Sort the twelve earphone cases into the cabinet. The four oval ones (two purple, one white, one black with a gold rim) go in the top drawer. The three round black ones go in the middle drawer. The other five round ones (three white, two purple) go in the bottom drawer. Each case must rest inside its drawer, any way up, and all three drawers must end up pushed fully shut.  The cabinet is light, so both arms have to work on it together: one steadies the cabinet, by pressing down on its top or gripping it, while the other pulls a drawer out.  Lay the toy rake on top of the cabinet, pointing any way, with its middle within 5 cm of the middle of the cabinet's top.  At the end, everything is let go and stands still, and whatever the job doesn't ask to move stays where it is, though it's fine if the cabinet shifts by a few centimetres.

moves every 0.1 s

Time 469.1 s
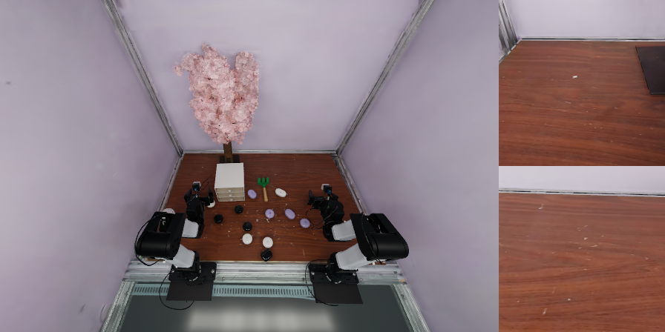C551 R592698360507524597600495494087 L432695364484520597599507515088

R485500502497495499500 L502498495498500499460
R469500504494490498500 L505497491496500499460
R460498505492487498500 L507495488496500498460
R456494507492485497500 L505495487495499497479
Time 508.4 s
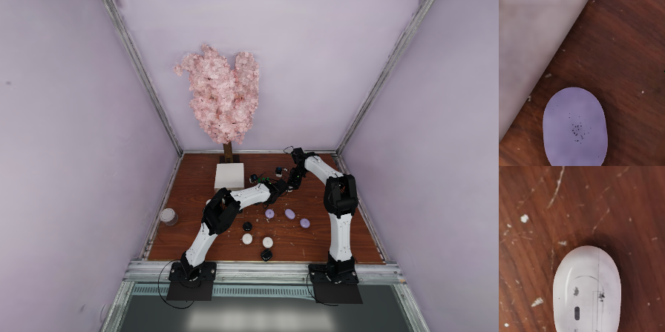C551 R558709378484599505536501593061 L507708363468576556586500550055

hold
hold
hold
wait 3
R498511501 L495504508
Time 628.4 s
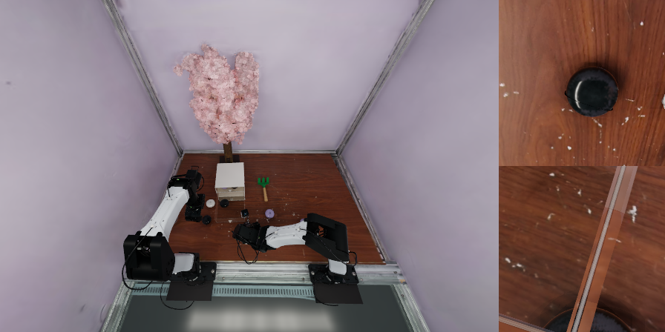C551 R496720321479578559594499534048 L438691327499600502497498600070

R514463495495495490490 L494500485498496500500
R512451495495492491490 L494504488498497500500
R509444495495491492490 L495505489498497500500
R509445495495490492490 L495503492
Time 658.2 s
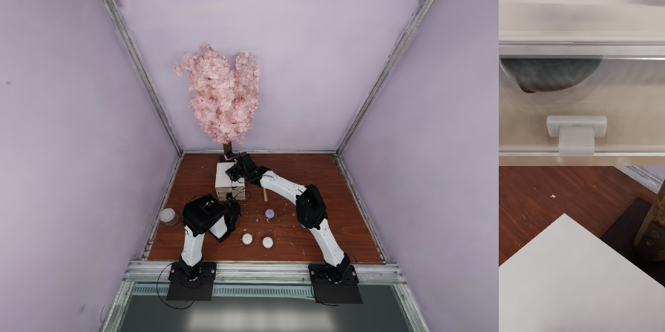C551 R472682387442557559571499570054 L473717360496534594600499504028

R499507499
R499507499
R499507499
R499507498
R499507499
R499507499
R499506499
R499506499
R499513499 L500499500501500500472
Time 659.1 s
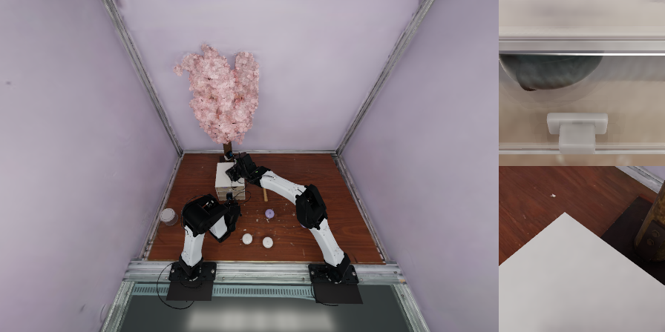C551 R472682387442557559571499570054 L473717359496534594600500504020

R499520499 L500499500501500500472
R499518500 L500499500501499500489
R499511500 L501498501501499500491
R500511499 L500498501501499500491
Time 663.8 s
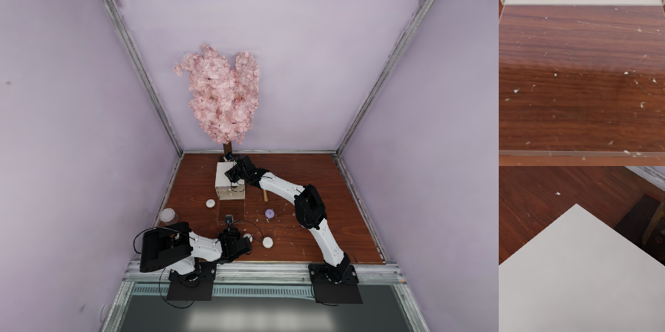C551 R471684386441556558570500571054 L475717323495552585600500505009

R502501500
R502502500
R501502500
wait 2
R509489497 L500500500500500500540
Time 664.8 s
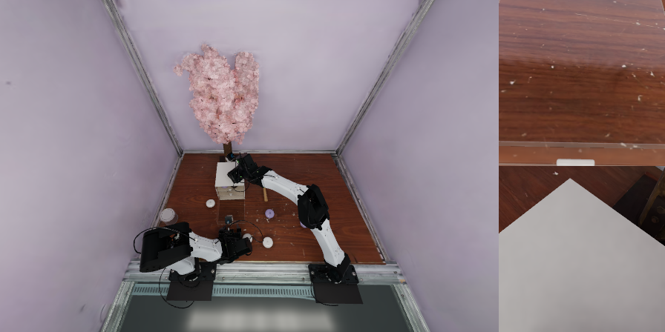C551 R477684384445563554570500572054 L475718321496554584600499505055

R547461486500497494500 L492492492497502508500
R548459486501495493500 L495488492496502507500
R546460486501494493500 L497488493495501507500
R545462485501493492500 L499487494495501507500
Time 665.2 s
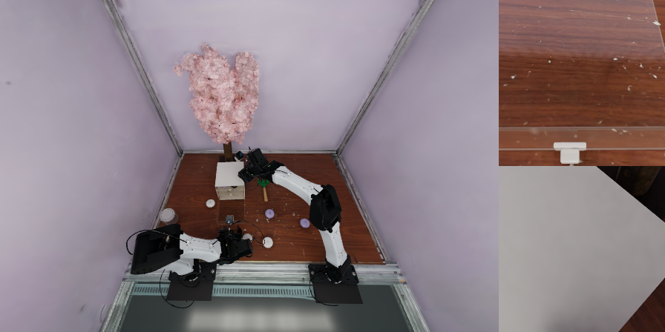C551 R492680380451572549568496574054 L476714319497558581600501504055

R531469487501494495500 L496491496496501506500
R532472487501493495500 L499491496495502506500
R535474486500492495500 L503489496494503506500
R542472486500492494500 L510485496493503505500
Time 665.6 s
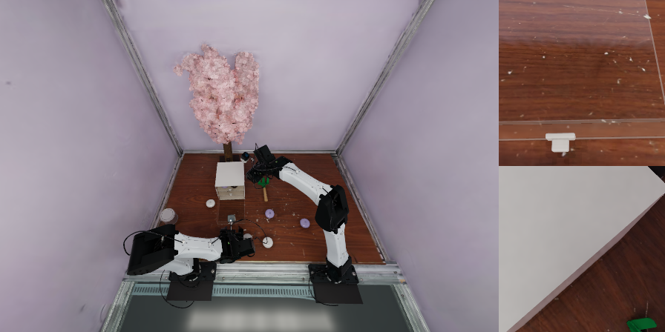C551 R502679376456580541563494578054 L479711318497563578600502503055

R547469486500492493500 L517482498491504504500
R547470485501491493500 L519482500490505505500
R545473484500490493500 L520483501489505506500
R544476484499490493500 L520487504488506508500
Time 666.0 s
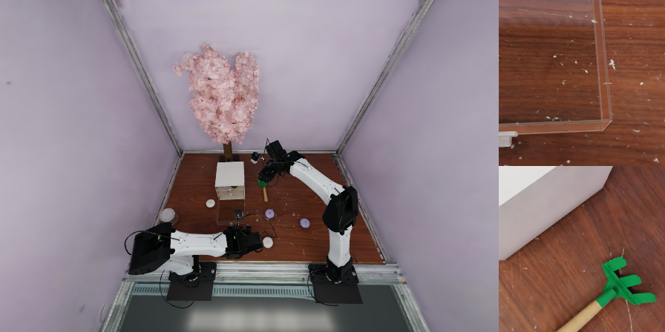C551 R517677373463587534557493582054 L489704317502570572600498499055

R545478484499489493500 L518491507488507509500
R544478485499489494500 L518492508488508509500
R543477486499489495500 L518493510488509509500
R543476487500489495500 L520493511488509509500
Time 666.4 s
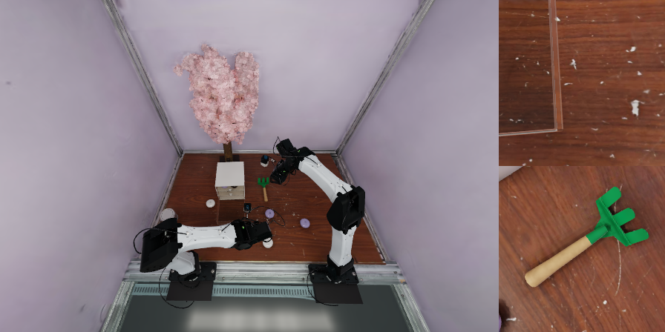C551 R532679370470593522550495586054 L497701319502578562600501495055

R541476487500489495500 L520494512489509508500
R541478488500489495500 L519496513489510508500
R542479489500489495500 L519497514488510508500
R541482490499489495500 L518497515488510507500
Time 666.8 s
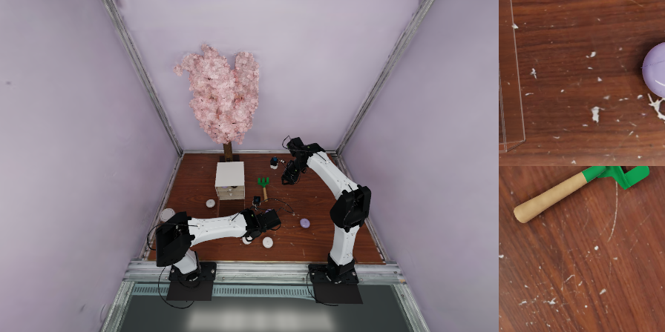C551 R546679367477596513543498590054 L506699323503585553599502490055

R542486492499490495500 L518499515489510507500
R542490494499489494500 L517500515489510506500
R540495495498490494500 L516502515489510506500
R541501497499491495500 L516503517489510506500
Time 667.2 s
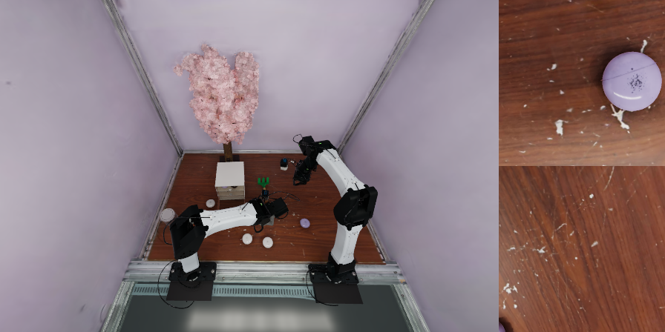C551 R559679366481598507536501593054 L515698328505590543599502484055

R542506498500493496500 L515504517490511505500
R542511498501494496500 L515505517490511505500
R532519504501496497500 L512508515490511505500
R520518512504496498500 L510510513490510504500
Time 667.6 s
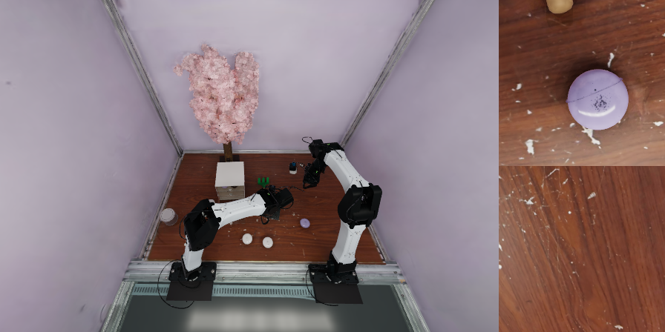C551 R571685365484599501534504594054 L522699333506594533598501478055

R510516518506496500500 L506512511491510504500
R507517518505497500500 L503511509493509504500
R506512514504499500500 L500507508495508503500
R504507512505499500500 L499508507496507503500
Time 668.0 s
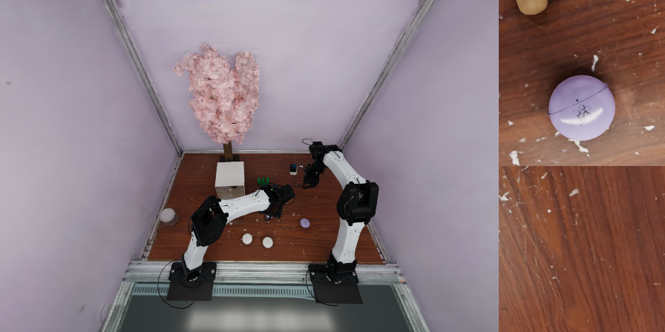C551 R573691369484599502531503595054 L525702334507596526596501473055

R502503510505499500500 L498510508496507503500
R502503508504499500500 L499512509496507503500
R502503507503500500500 L498513509496506502500
R502504507 L498511508496506502500
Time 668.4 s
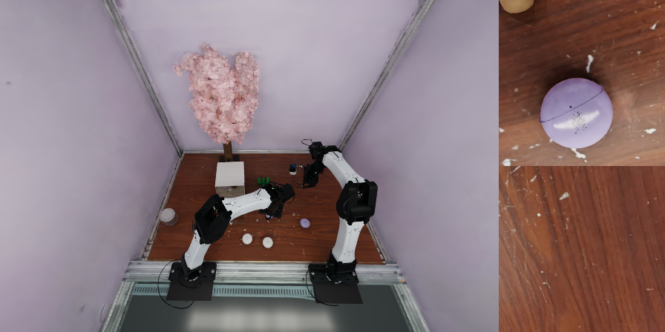C551 R573692370484599503531502595054 L525705334506598521596500471055

R502503507 L498510508497506502500
R502502507503500500500 L499510509497506501500
R502501506503500500500 L498509508498506502500
R502499505503500500500 L498506508499505501500
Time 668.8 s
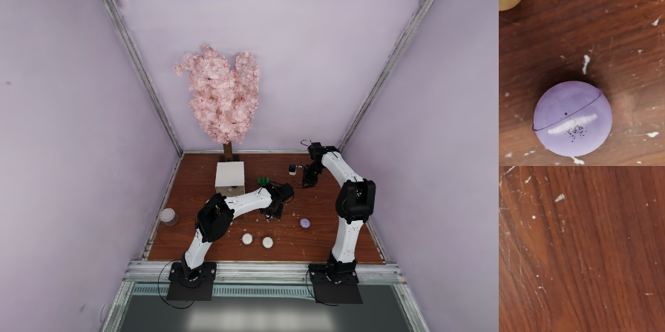C551 R573694371484599503531502595054 L526708335506598517595499469055

R502498504503500500500 L498503508500505501500
R502497503503500500500 L497501508500504501500
R502497503503500500500 L497501509501504501500
R502497503503500500500 L497502509501504501500
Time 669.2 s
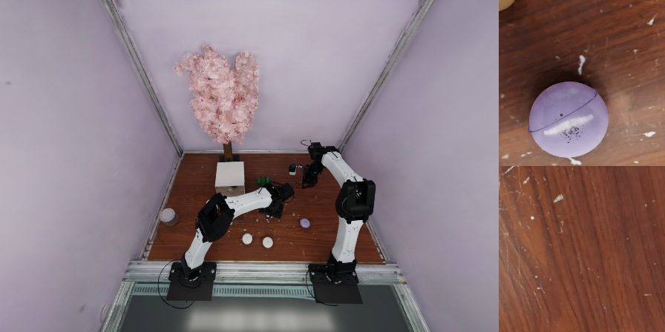C551 R573694371484599503531502595054 L526708335507598517595499468055

R502497503503500500500 L496503508501503502500
R502497503 L496502508501503502500
R502497502 L496503508501503502500
R502496502 L496502508501503502500
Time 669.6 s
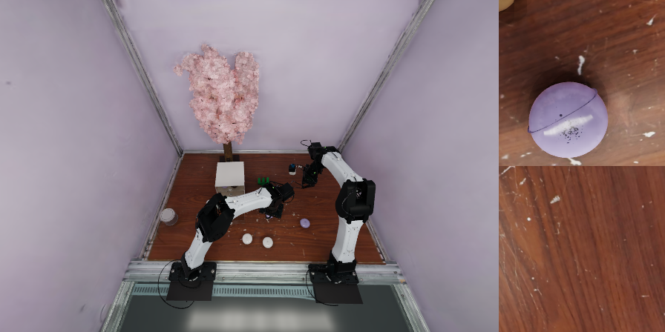C551 R573694372484599504531501595054 L526708335507598517595499468055

R502496501 L496502508501503502500
R502496501 L496503508501503502500
R502496501 L495503508501503502500
R502496501 L495503508501503502500
R502496500 L495503508501503502500
R501496500 L495503508500503502500
R501496500 L495503508501503502500
R501495500 L496502507501503502500
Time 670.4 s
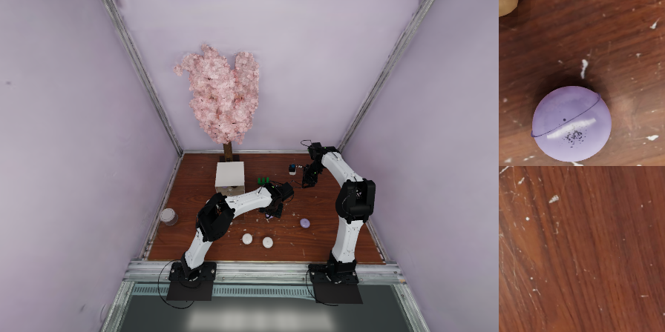C551 R573695372484599504531501595054 L526708335507598517595499467055

R501495500 L497502505501503501500
R501495500 L497502505501503501500
R501495500 L497501505
R501495500 L497502505
R501495500 L497502505
R501495500 L497502505
R501495500 L497501505
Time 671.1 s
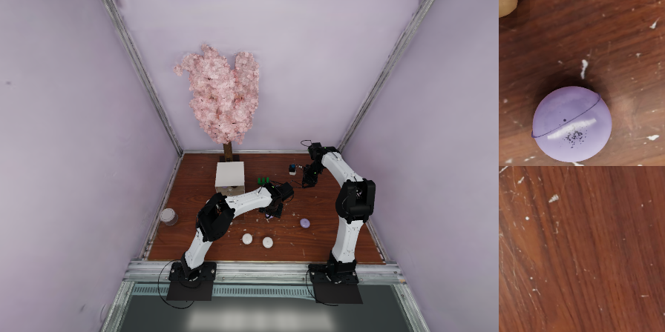C551 R573695372484599504531501595054 L526708335507598517594499467055

R500495500 L497502505
R500495501 L497502505
R500497501 L498502504
L498501504
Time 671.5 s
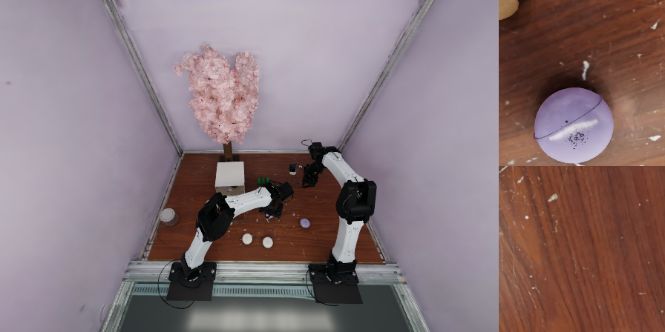C551 R574694372484599505531500595054 L526708336507598517594499466055

L498501504
L498502504
L498502504
L498501504
L498501504
L498502504
L498502504
L498502504
L498501504
L499511506500501501515
L499518507500501501515
L500523507500501501508
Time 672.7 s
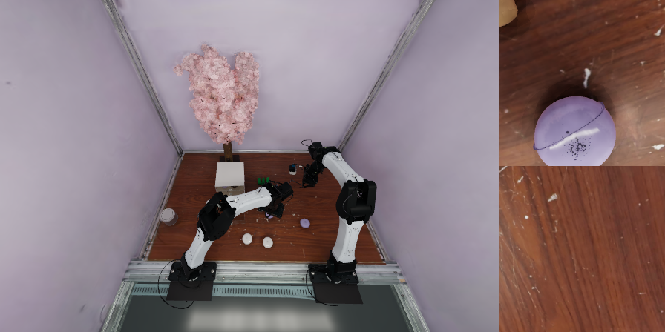C551 R574694372484599505531500595054 L526710337507598517594500466070

L499519504
L499516503
L500514504
L500515504
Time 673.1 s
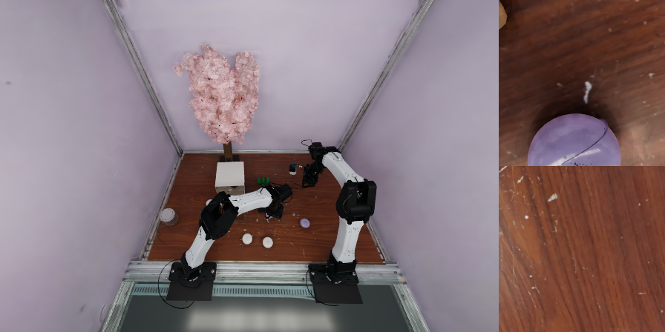C551 R574694372484599505531500595054 L527714338507598517594500465070

L499515503
L498514503
L498513503
L498512503
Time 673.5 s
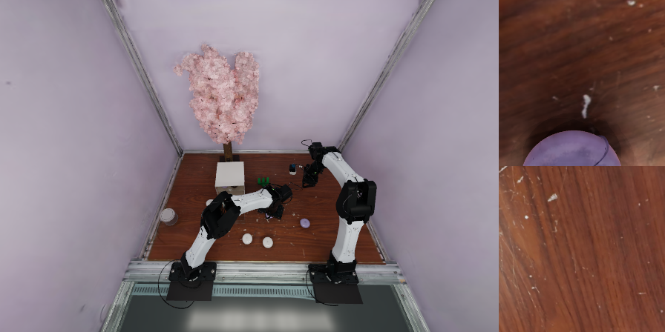C551 R574694372484599505531500595054 L527717338507598517594499465070

L497512502
L497511501
L497509501
L497507501
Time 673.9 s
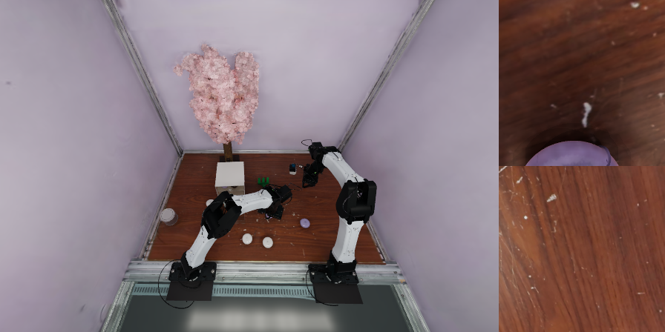C551 R574694372484599505531500595054 L527719339507598517594499465070

L497506501
L496506500
L496506500
L497505500
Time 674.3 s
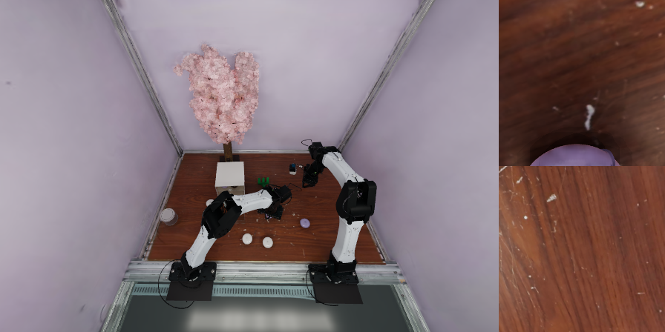C551 R574694372484599505531500595054 L527719339507598517594500465070

L498504500
L498503500
L498503500
L498503500
L498503500
L498503500
L498503500
L498503500
L498502500
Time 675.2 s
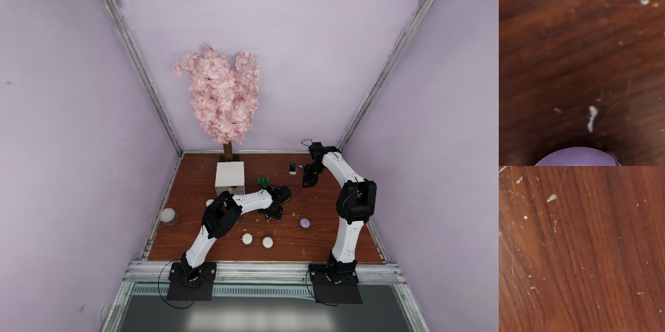C551 R574694372484599505531500595054 L526720339506598517594500465070

hold
hold
hold
hold
R500499500500500500517 L500500500500500500493
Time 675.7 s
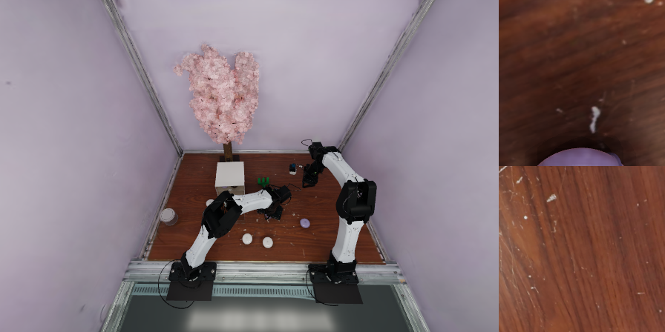C551 R574694372484599505531500595057 L526720339506598517594500465069

R500499500500500500517 L500499500500500500493
R500500500500500500510 L500499500500500500486
R500500499 L500499500500500500486
L500499500500500500486
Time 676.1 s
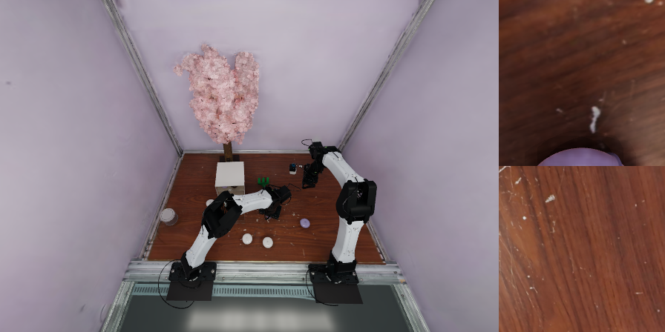C551 R574693372484599506531499595070 L526720339506598517594500465051

L500499500500500500486
L500499500500500500486
L500499500500499500486
L496485504505503496493
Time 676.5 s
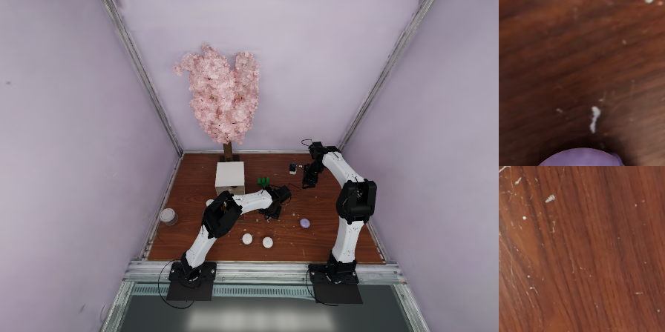C551 R574693372484599506531499595070 L526720339506598517593500464049

L492471508511506493493
L490466509512507492493
L485458514516508490490
L483454518519509487490
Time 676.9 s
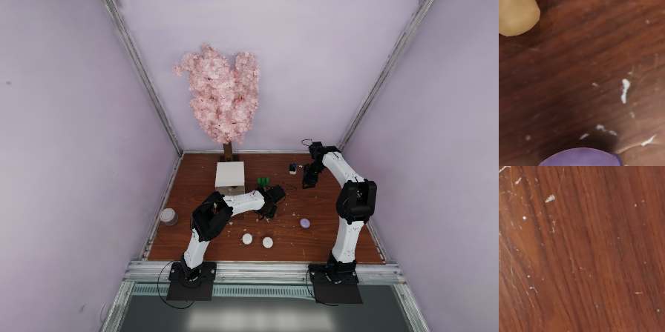C551 R574693372484599506531499595070 L520715339512597522591498458049

L479458517519510488490
R500503485498498500500 L477460517519510489490
R499506471497497500500 L477463515519511489490
R499509459496495501500 L472465512519512490490
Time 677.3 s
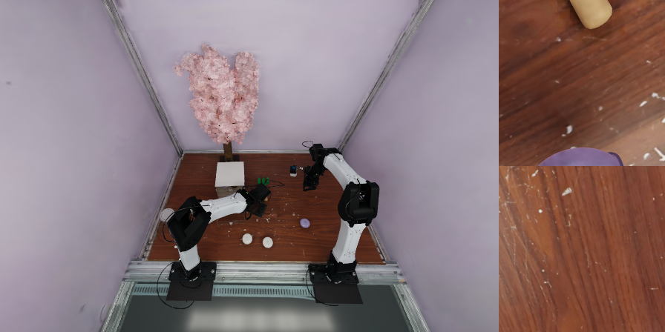C551 R574694367484599504530501595070 L507708341521592533587498451049

R499507471497496501500 L484470510515510492490
R499507473499496501500 L486470510515512492490
R498510470498495502500 L484473509514514492490
R498513459497495502500 L472475506514514492490
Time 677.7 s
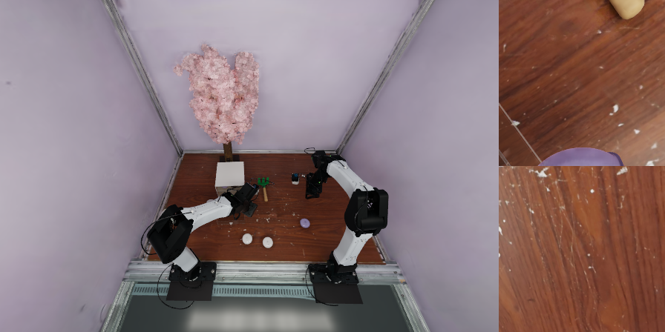C551 R575695356485599501527503596070 L497704342527588539582500443049

R498510458498495502500 L469475511516515492490
R497510459500495502500 L472477516518516492490
R497511460500495502500 L475481518519517493490
R496514460500495502500 L485493521519518495490
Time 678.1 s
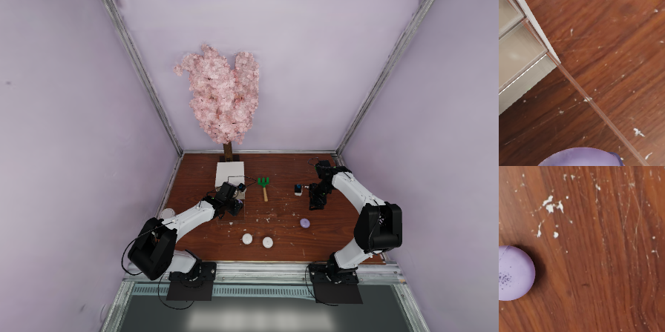C551 R576696341485599500524503597070 L482703345533583545577504437049

R495516460501495502500 L496502524519518497490
R493516463501495502500 L505506526519518497490
R493512476501496502500 L509500522516514497490
R493516487501497502500 L512499519514512497490
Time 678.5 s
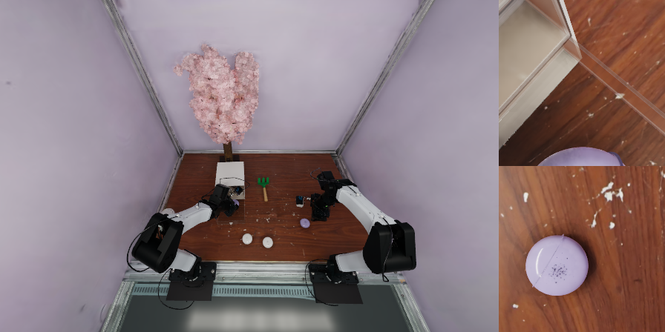C551 R576699330485599503521501598070 L479710349538579547568511428049

R493521492 L515497516512510496490
R493524490 L515501513510509497490
R493520492500498501500 L512503510508507497490
R493516495 L512499510508506497490
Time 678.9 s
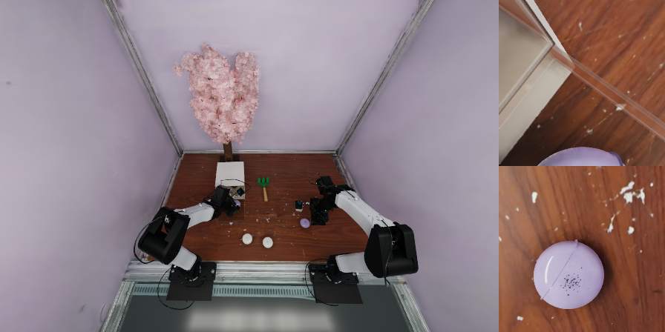C551 R575704328485599503520500598070 L480715350540578548563514424049

R493514496 L512496510508506496490
R494514496 L511495509507505496490
R495514495 L511496508507505496490
R496514494 L510497507506505496490
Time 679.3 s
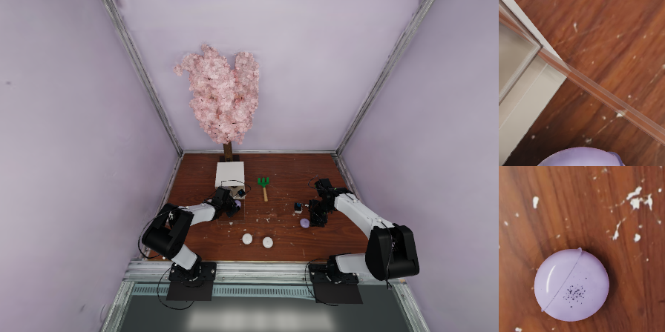C551 R574706327484599504519499598070 L481717351541577548561516422049

R496513494499499501500 L510497507506505496490
R496510495 L509496505504504497490
R496508496 L508496503503503497490
R496507497 L507496501502502497490
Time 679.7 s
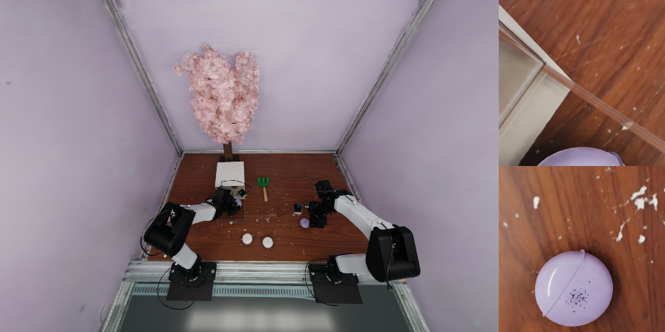C551 R574707327484599505519498598070 L482717353542576550560518422049

R496507496 L507496501502502497490
R496507496 L506496501502502497490
R496507495 L506496500502502497490
R496507495 L506496500501502497490
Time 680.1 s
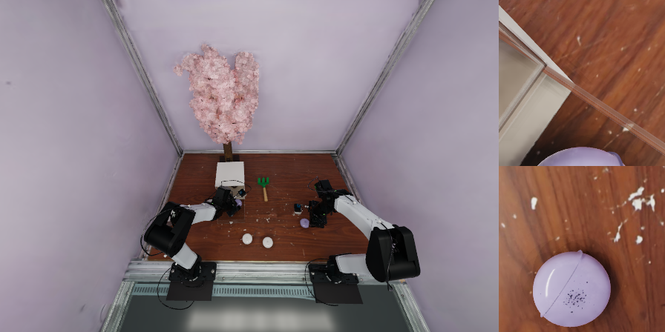C551 R574707327484599506519497598070 L482717353543575550560518422049

R496507495 L506496500501502497490
R496507495 L506496500501502497490
R496507495 L506496500501502497490
R497507496 L506496500501502497490
